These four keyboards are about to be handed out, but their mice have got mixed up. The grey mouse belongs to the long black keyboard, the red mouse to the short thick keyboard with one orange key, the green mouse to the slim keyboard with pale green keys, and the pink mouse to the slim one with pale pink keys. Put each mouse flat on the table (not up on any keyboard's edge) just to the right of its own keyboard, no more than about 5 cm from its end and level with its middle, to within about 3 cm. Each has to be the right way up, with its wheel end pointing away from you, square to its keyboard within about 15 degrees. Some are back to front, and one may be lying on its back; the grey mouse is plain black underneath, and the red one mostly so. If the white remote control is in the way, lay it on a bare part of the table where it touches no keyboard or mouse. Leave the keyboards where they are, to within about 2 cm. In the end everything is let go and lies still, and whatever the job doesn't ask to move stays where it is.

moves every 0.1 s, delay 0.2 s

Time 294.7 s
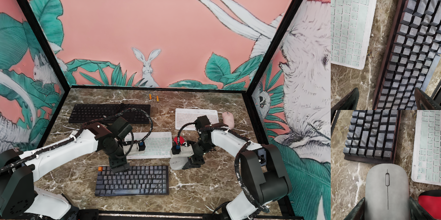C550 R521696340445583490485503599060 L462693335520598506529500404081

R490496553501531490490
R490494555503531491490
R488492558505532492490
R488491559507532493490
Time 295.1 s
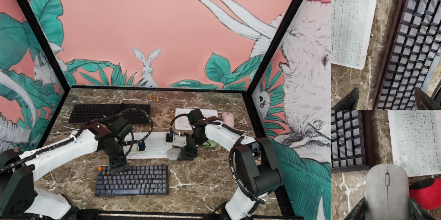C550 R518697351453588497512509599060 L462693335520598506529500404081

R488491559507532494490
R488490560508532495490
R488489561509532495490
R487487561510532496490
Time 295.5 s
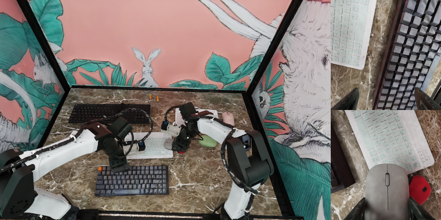C550 R514698363461592509540508591060 L462693335520598506529500404081

R487486561511533497490
R487485562512533499490
R488485562513533500490
R488484563514533501490
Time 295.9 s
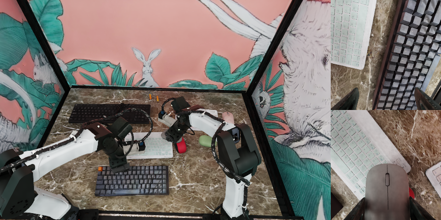C550 R510699376470593520564504577060 L462693335520598506529500404081

R487482563514533501490
R486481563515532502490
R486480563516532503490
R488481561516532503490
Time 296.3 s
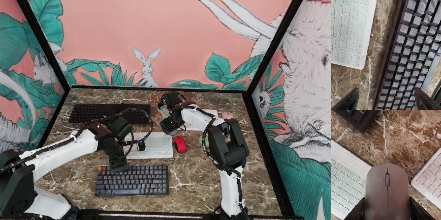C550 R507700390479593531583500556060 L462693335520598506529500404081

R489481560517533504490
R490484560517532505490
R491488558517532505490
R492497552517528505490
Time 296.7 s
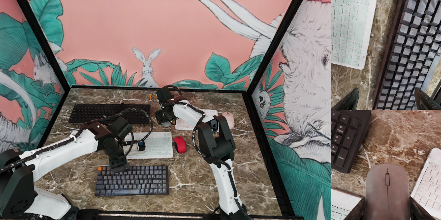C550 R502701403487590543595499531060 L462693335520598506529500404081

R495503544516524504490
R497500535514518503490
R497495532515513503490
R496489530516509503490
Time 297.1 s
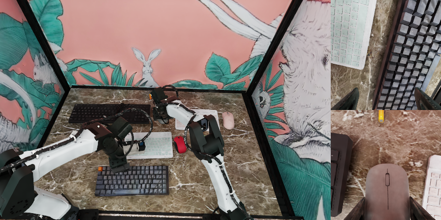C550 R501710411496588547599499511060 L462693335520598506529500404081

R496486528516507503490
R497489524514506502490
R499494520512505501490
R499496518511504500490
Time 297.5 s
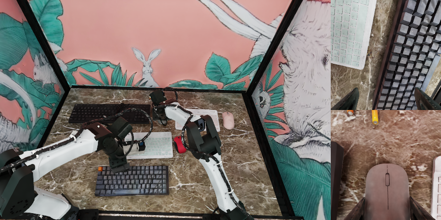C550 R501711414496586551600501506060 L462693335520598506529500404081

R499497518510504500490
R499496518510504500490
R500498517509504500490
R501500516509503499490
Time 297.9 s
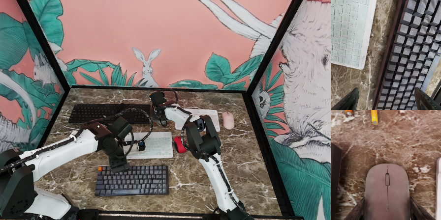C550 R500713415496585553600501505060 L462693335520598506529500404081

R501500514508503499490
R502500513507503499490
R502499512506503499490
R503499512506503499490
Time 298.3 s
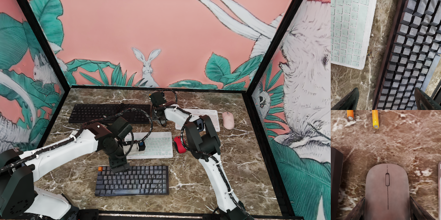C550 R500713416496584554600502505060 L462693335520598506529500404081

R503499512506503499490
R502499511506503498490
R503499510506503498490
R503498507504502499490
R502498505503501499490
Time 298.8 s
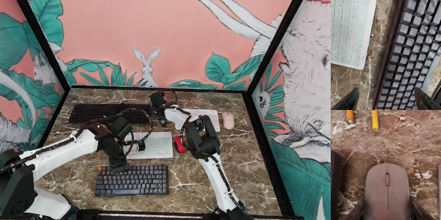C550 R500713417497582557600501504060 L462693335520598506529500404081

R502497503
R501497502
R501497501
R500497501
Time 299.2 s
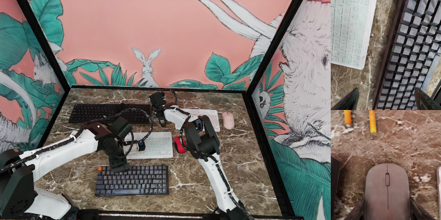C550 R500714418498581559600500503060 L462693335520598506529500404081

R500497501
R500497501
R500497501
R500497501
R500497500
R499498500
R499498500
R500498500
R500498501500500501522
R500498500500500501522
R499498500500500501520
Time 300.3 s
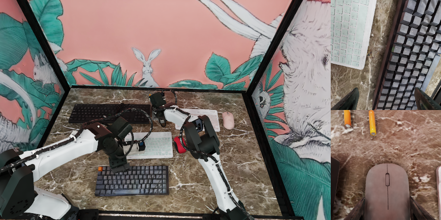C550 R500714418498581559600500503061 L462693335520598506529500404081

R499497500
R499496500
R499496500
R499488500
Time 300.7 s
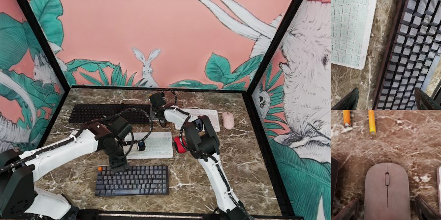C550 R500714418499581559600500503081 L462693335520598506529500404081

R499481500
R499468499
R500454499
R503444493499499501500
R507439486498498501500
R512447475496496501500
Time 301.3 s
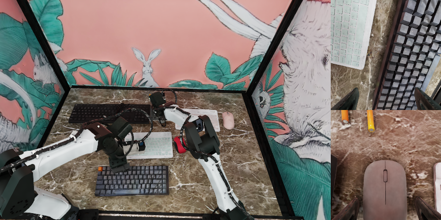C550 R501711417500583556600498503081 L462693335520598506529500404081

R515458467493495500500
R519477459490494499500
R521491456488493498500
R522499454487493498495
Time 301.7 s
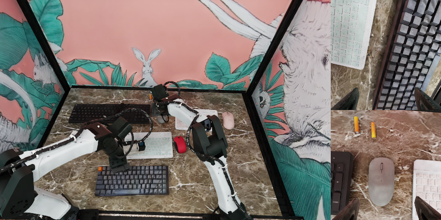C550 R505696410498584554600499506081 L462693335520598506529500404081

R521499455488493499495
R519495457489493500494
R519492458489493500500
R519492458489492500495
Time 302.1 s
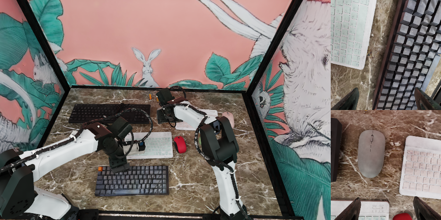C550 R512698396498590543599497512076 L462693335520598506529500404081

R519495456489492500500
R520498454488492500495
R520499454488492500500
R513498467491494500500
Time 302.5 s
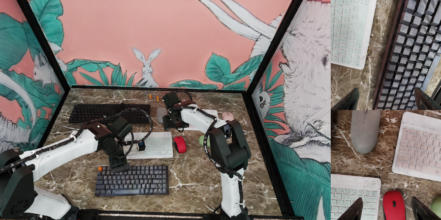C550 R518697384496594535598498518070 L462693335520598506529500404081

R512500469491494500500
R511502471491494500500
R513504468490495500500
R510501475492496500500
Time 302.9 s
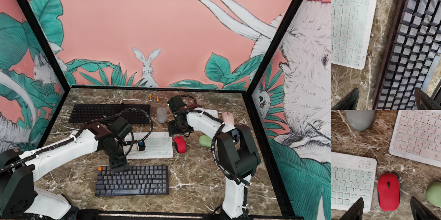C550 R522697376495596528597499523068 L462693335520598506529500404081

R506503481494497501500
R504506484495497501500
R504510485495497501500
R503508488496498501500
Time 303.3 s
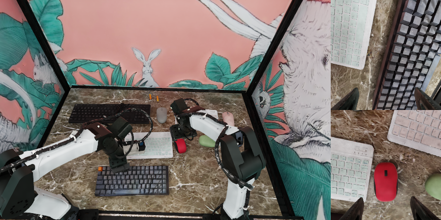C550 R524699371495597524597499525068 L462693335520598506529500404081

R502504491498498502500
R500504493
R500504494
R499505496
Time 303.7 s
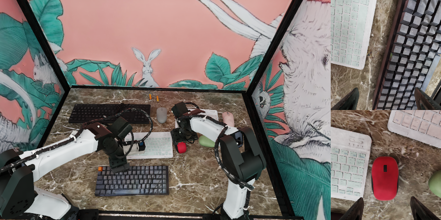C550 R525702368495598522596499526068 L462693335520598506529500404081

R499504496
R500502495
R500501495
R500500494497499501500
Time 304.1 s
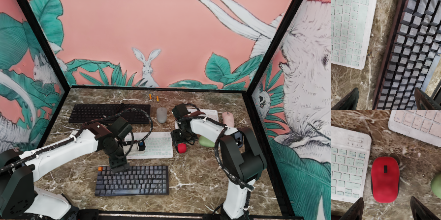C550 R525703369494597523596499526068 L462693335520598506529500404081

R500500494497499501500
R500500494497499501500
R501500495497500500500
R501500495
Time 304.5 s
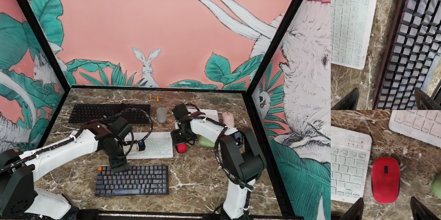C550 R525704369494597522596500527068 L462693335520598506529500404081

R501500496
R500499498
hold
hold
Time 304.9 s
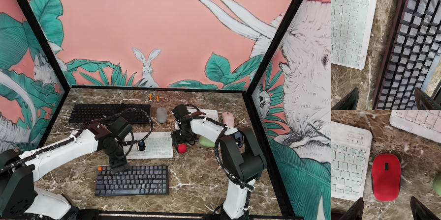C550 R525704367494598520596500527068 L462693335520598506529500404081

R499498502
R499498502
R499498502
R499498502
R499498502
R499498502
R498505505
R498512508
R497518510501500501500
R497523509
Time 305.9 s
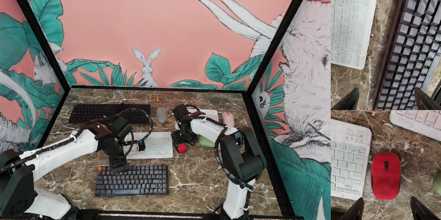C550 R525704367494598520596501527068 L462693335520598506529500404081

R498526507
R499525505
R500523502
R500522501498500500500
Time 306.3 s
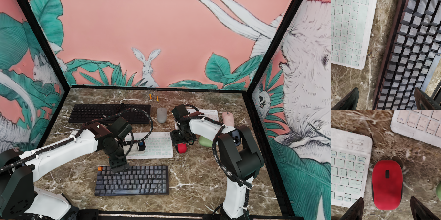C550 R524707370493597522596501527068 L462693335520598506529500404081

R501522501
R501524500
R502525499497500499500
R502523497497500499500
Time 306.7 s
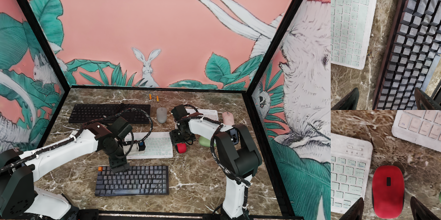C550 R523708372492597524596502526068 L462693335520598506529500404081

R503520495497500499500
R504519494497500499500
R504519493496500498500
R504518493496500498500
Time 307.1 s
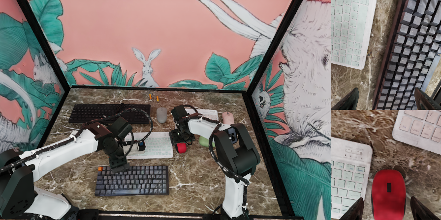C550 R523710373491597524596502526068 L462693335520598506529500404081

R504517494496500498500
R504516494496500499500
R503511495
R501504498
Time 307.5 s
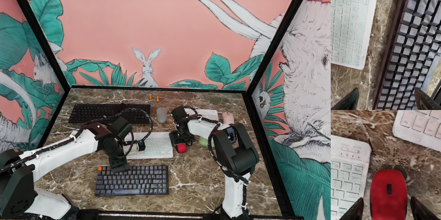C550 R524713372493597522596502526068 L462693335520598506529500404081

hold
hold
hold
hold
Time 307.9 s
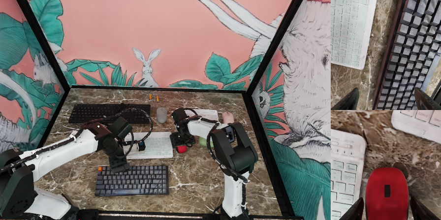C550 R524714371492598521597502526068 L462693335520598506529500404081

R500499500500500500460
R500499500500500500460
R500499500500500499460
R500499500500500500460
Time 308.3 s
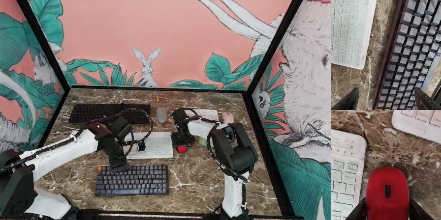C550 R524714371492598521597502526058 L462693335520598506529500404081

R500499501500500500460
R500491501
R500483500
R500473492500501500490
R499463486501502500490
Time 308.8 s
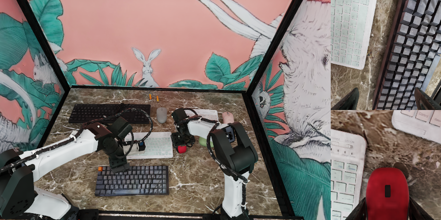C550 R524714371493598520597502526058 L462693335520598506529500404081

R498461476503504501490
R496463468504505501490
R498476458502506500490
R502489454500508499490
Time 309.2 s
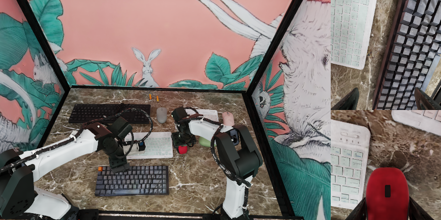C550 R523706365492598520597503525058 L462693335520598506529500404081

R505495455500509498490
R504495457501510499490
R503492460502510499490
R502492461503510500490
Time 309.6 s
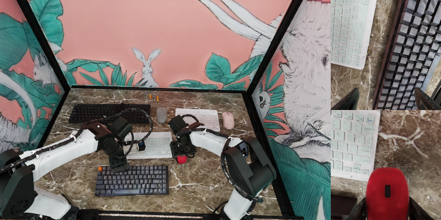C550 R523705349494598518598502520058 L462693335520598506529500404081

R503493460503511500490
R504495459502511499490
R505499461502511499490
R505502467502511499490
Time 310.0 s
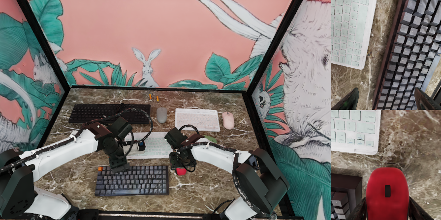C550 R521704336494598518599503515058 L462693335520598506529500404081

R507504476503509499490
R506508488503508499490
R505511497504506499490
R503513502504505500490
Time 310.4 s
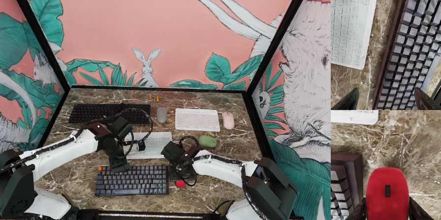C550 R522706325497598518600502509058 L462693335520598506529500404081

R501511503504503500490
R501511504504502499490
R501509504503501499490
R501509504503501499490
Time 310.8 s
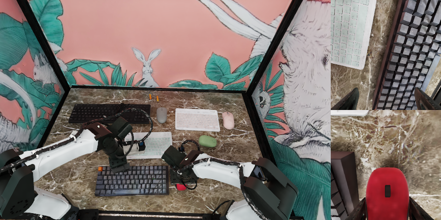C550 R522710325497598518600502506058 L462693335520598506529500404081

R502509503503501499490
R502509503503501499490
R502508502503501499490
R502506503503501499490
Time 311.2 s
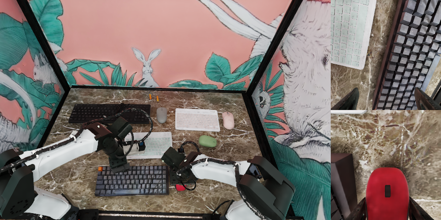C550 R522713325496598519600502506058 L462693335520598506529500404081

R502503503503501499490
R503502503503501499490
R503501502502501498490
R504501501502501498490
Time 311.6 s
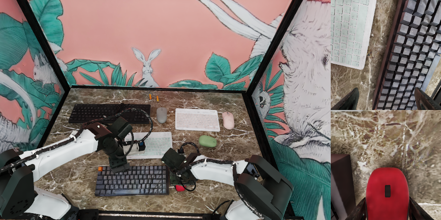C550 R522714325496598519600503506058 L462693335520598506529500404081

R504501501502501498490
R503501501
R503500501
hold
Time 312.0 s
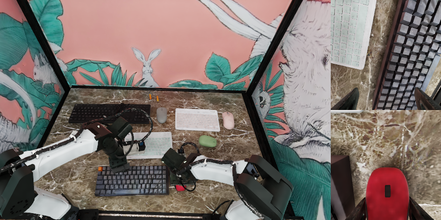C550 R522714325497598520600502506058 L462693335520598506529500404081

hold
hold
hold
hold
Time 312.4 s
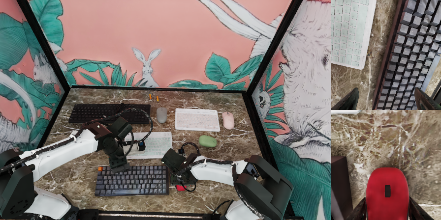C550 R523714326498598521600501505058 L462693335520598506529500404081

R499499500500500500515
R499500500500500500515
R499500500500500500514
hold
